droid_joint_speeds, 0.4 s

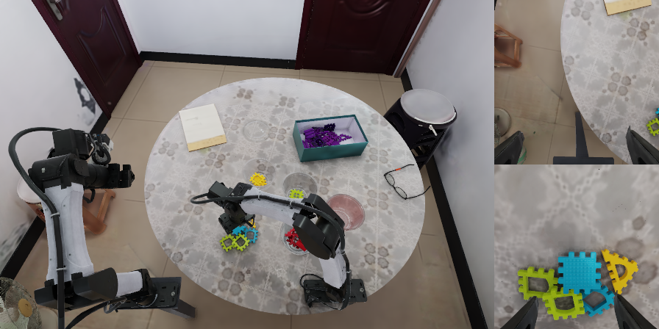R joints 56 113 84 -55 2 21, 224 12 65, 9 8 -99, 57 -82 -1, 68. L joints 13 77 99 -85 7 10, 271 356 319, 47 -1 -88, 2 -100 3, 92. Camera -136 -34 980, 56 0 -83, -2 -100 -2

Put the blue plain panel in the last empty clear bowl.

[-0.01, 0.07, -0.09, 0.15, 0.01, 0.00, 0.24, 0.00, 0.00, 0.00, 0.00, 0.00, 0.00, 0.00]
